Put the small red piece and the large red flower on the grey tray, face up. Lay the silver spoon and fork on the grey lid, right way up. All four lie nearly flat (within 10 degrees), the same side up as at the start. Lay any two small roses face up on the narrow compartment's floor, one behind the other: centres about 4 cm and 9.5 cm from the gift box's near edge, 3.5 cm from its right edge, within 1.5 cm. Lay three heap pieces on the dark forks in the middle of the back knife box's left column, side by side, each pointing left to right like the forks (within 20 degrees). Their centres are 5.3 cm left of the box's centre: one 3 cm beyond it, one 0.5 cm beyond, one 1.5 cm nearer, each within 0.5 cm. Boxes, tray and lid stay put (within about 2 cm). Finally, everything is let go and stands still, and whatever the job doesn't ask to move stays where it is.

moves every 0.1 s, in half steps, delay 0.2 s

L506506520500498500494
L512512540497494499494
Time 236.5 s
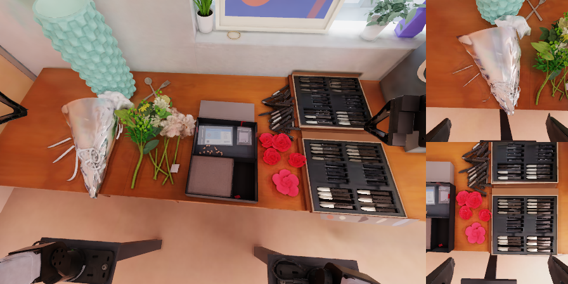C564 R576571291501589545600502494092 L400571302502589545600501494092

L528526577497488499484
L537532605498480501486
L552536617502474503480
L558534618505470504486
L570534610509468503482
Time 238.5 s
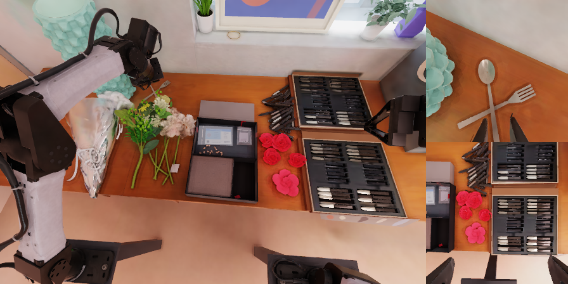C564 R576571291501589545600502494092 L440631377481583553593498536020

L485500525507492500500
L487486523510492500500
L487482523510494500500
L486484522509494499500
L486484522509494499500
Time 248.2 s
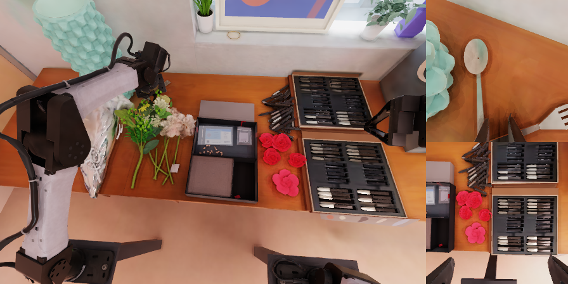C564 R576571291501589545600502494092 L435642375467579551592514538017

L473444496508494504500
L473444496508494504500
L473446496508494504500
L477446501508494504500
L485448506509496503500
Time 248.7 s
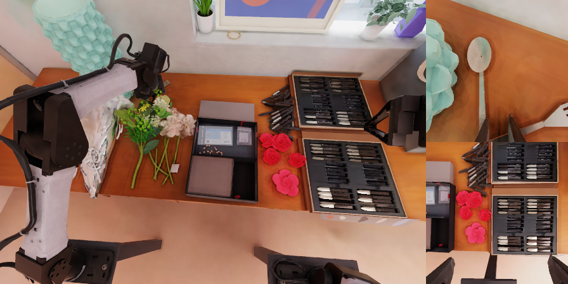C564 R576571291501589545600502494092 L433641374465579550591516538017

L493458507510498500500
L501476504
L501494502
L503508501
L503508501
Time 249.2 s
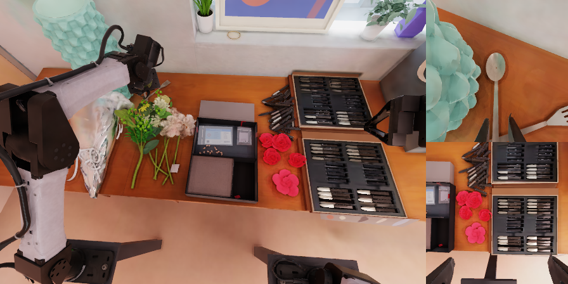C564 R576571291501589545600502494092 L431635375464577553590515540017

L503508501
L503508501
L502508499
L502506499
L502506499
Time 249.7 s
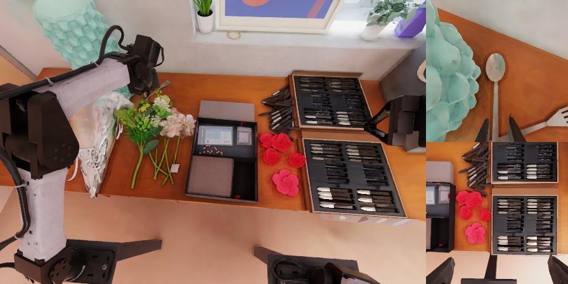C564 R576571291501589545600502494092 L431635375464576553590514540017

L502506499
L503506501
L502506499
L503504501
L502504499
L503504501
L502504499
L499514496493504500500
L497522492491510501500
L496528491488512501500
L494532487487512502500
L494518494490508500500
L496510498494506499500
L497506499
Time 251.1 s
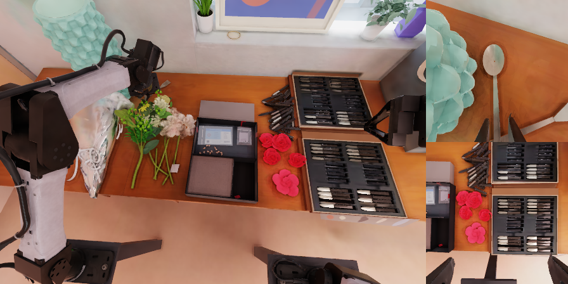C564 R576571291501589545600502494092 L431638373466579551592518534017

L496506498
L494506499
L496504501
hold
hold
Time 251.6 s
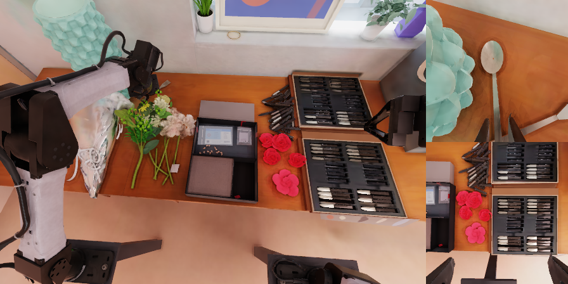C564 R576571291501589545600502494092 L431639373467580550593518533017

hold
hold
hold
L499506498
L499514498497500502500
L498522494494500502500
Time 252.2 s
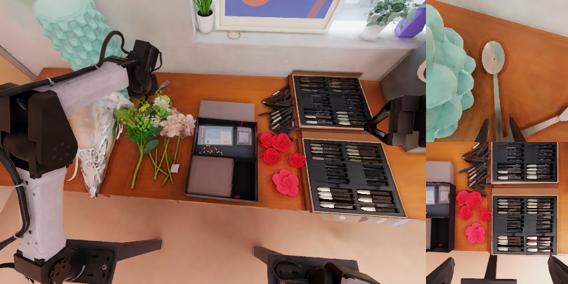C564 R576571291501589545600502494092 L431639373468580551593517533017

L498524494494500502500
L498524494494500502500
L498524494494500502500
L498524494494500502488
L498524494494500502488
L498520494
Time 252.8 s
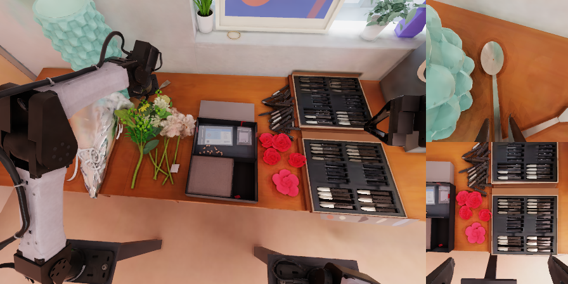C564 R576571291501589545600502494092 L431640373468580551593517532008

L498512497497500502505
L498506497498500501505
L498506497498500501505
L498506497498500501505
L498506497498500501505
L499506498
L499506498
L499506498
L499506498
L499506498
L499506498
L499506498
L499504498
L499504498
L499504498
L499504498
L499504498
L499504498
L499504498
L499504498
L503488501502500499500
L507472503504500499500
L511452505508500497500
L513432513514500495500
L515424514515500494500
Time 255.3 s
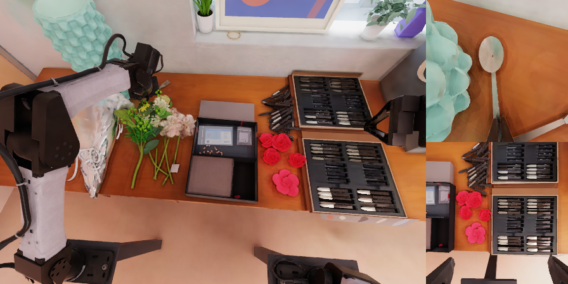C564 R576571291501589545600502494092 L431642373467580549593518532001

L516418516517500493500
L516418516517500493500
L517420518519500492500
L517420518519500492500
L516420516517500493500
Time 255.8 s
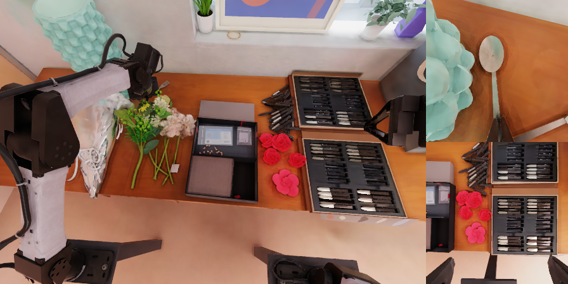C564 R576571291501589545600502494092 L430642372466581548593520532001

L516420516517502493500
L517420518517502493500
L518422519520502494500
L517430518517500493500
L510448515514500495500
L508476509508500497500
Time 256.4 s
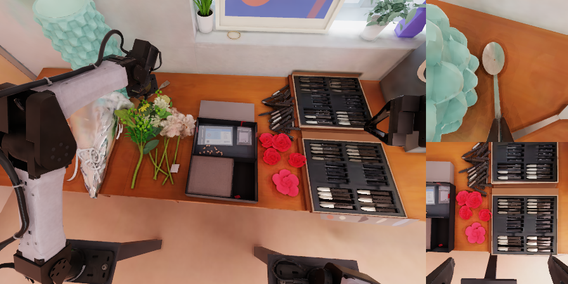C564 R576571291501589545600502494092 L431635373467579552593517533001

L506500501
L506508501
L504508499
L504508499
L502508499
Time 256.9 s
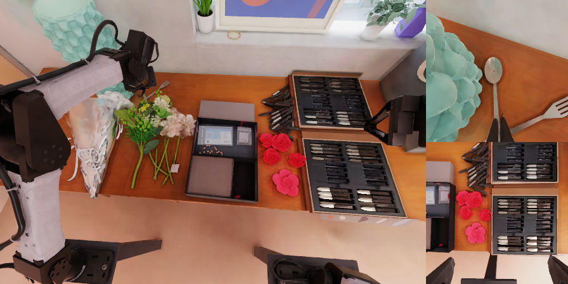C564 R576571291501589545600502494092 L431631374468578554593515533001

L500508500
L499508498
L499508498
L499508498
L499508498
L499506498
L499506498
L499506498
L499506498
L499506498
L514506503494510499506
L529504507492520498506
L552504516487542495511
L569508521480562492510
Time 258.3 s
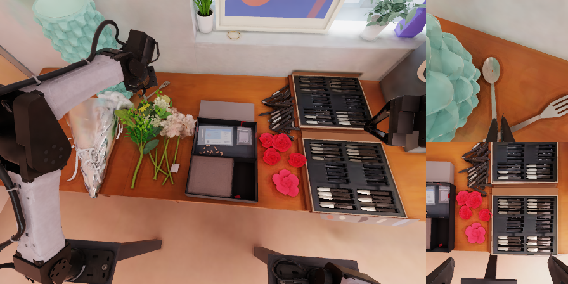C564 R576571291501589545600502494092 L433631375470578555594513532004

L574516524479582490515
L571522527481596489510
L564522527490604490512
L548520528498606489508
L530520530508594490505
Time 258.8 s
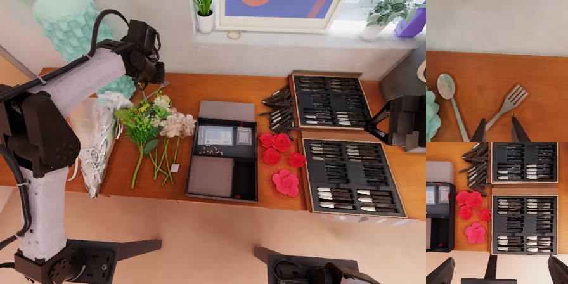C564 R576571291501589545600502494092 L447631380501583555599508487027

L527518533515584490500
L522518521513566491500
L518516512510552493500
L510508508508534494500
L503500508507522496500
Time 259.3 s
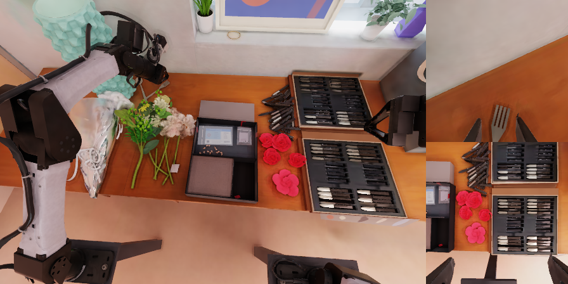C564 R576571291501589545600502494092 L452634385531579553583504444031

L496500505502514496500
L492504503501508497500
L489504505501506497500
L488506503
L489506502
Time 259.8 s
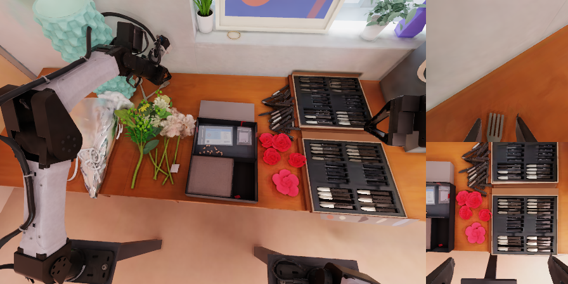C564 R576571291501589545600502494092 L453634386535577552580505440031

L494506502
hold
hold
hold
hold
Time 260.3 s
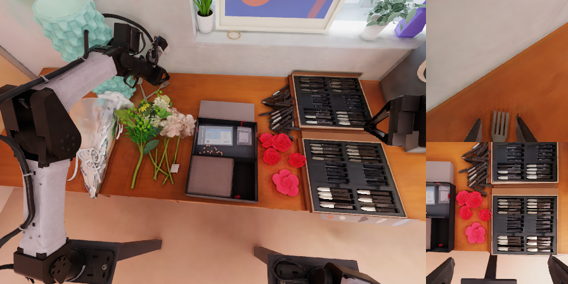C564 R576571291501589545600502494092 L452635386537577551579503438031

hold
L500514500498500501500
L499528498494500502500
L498536497492500503500
L497538495492500503500
L497524495494500502500
L497510495
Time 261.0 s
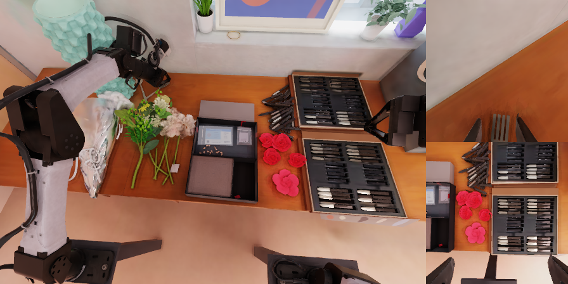C564 R576571291501589545600502494092 L452640386537579549578502438031

L498502497
hold
L496500498
hold
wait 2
L497504499
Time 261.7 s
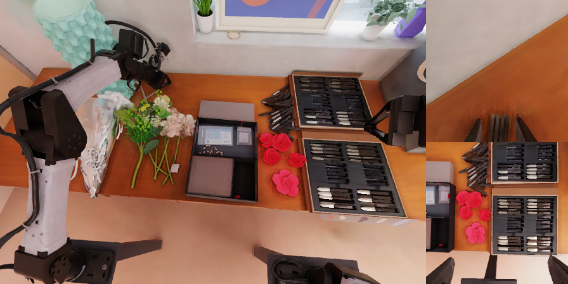C564 R576571291501589545600502494092 L452641386536580548578502438032

L499512498497500499500
L498518497
L498522497496500501500
L498520497
L498516497
L499510498
L499506498
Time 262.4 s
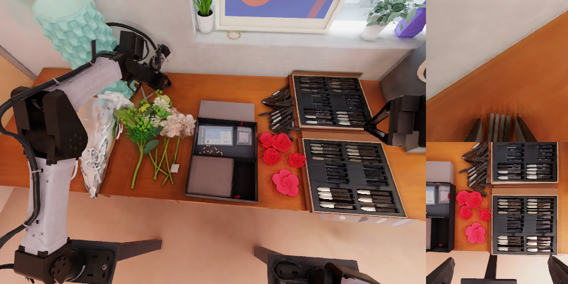C564 R576571291501589545600502494092 L451643385536580547578501438032

L499508498
L499508498
L499508498
L499506498
L499506498
L499506498
L499506498
L499506498
L499506498
L499506498
L499506498
L499506498
L499506498
L499506498
L499506498
L499506498
L499506498
L499506498
L499506498
L499506498
L499506498
L499502498500500500483
L499500498500500500483
L499500498498498501492
hold
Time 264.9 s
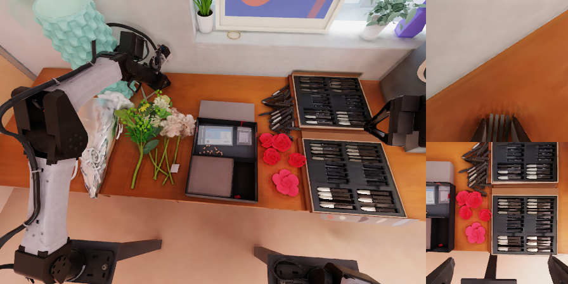C564 R576571291501589545600502494092 L451643385537580547578501437019

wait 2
L511498495498496501506
L523496492
L531494489498494501500
L535494488500490500500
L542492484500490500500
L543492478498492501500
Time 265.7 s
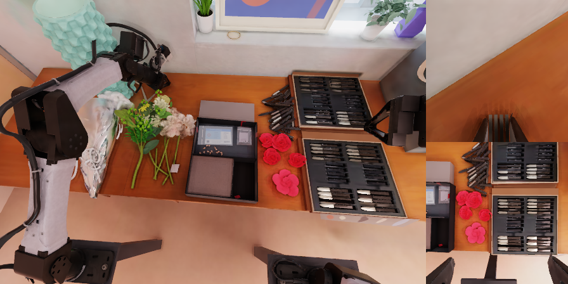C564 R576571291501589545600502494092 L452643386536580548579501439019

L538492477
L534492479
L533492480
L533492480
L533492480
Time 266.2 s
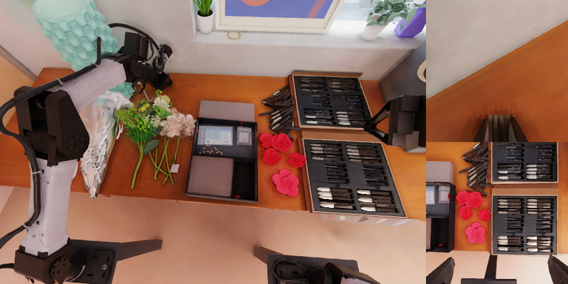C564 R576571291501589545600502494092 L453643386533580550582502443019

L533492480
L533492480
L533492480
L533492480
L533492480
L532478483500502500500
L533464485503502498500
L534442486506504498500
L534422489509504496500
L532414490511504495500
L530408494513502494500
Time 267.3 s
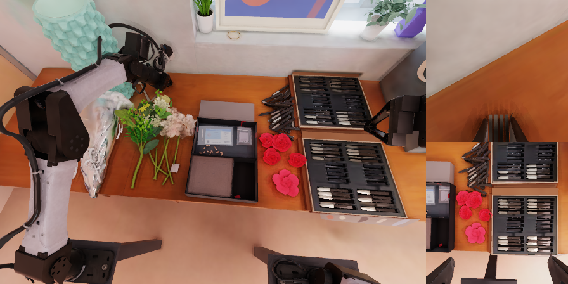C564 R576571291501589545600502494092 L454643385532580550582502443019

L528408498514502495500
L526408499515502494500
L527408501515502494500
L527408501515502494500
L527410504515502494500
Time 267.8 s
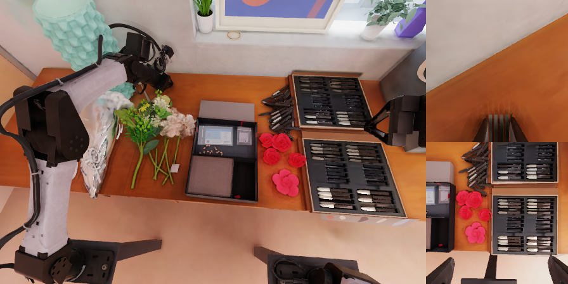C564 R576571291501589545600502494092 L454643384532581549582502443019

L527410504515502494500
L522416504515502494500
L512434504511500495500
L505462504505498497500
L499492503
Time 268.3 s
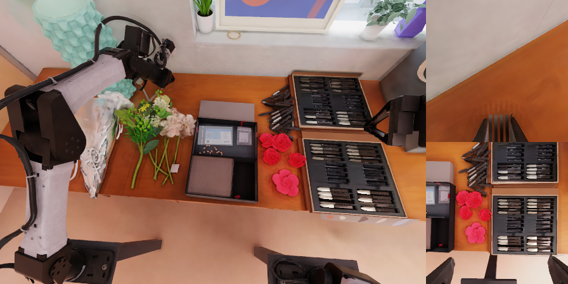C564 R576571291501589545600502494092 L458632384535577553581504442019

L498506501
L498506501
L498506501
L498506501
L498506501
L499504503
L499504503
L499502503
